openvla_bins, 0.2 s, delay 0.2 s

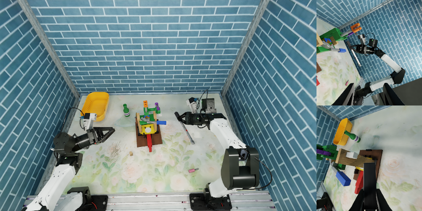R 126 74 882, -71 5 71, 71 13 70, 18. L -212 112 706, 91 -36 20, 10 -26 -96, 45. Camera 914, 0 -64 -77

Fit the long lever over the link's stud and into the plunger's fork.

110 130 114 124 118 135 0 136 129 124 114 140 127 125
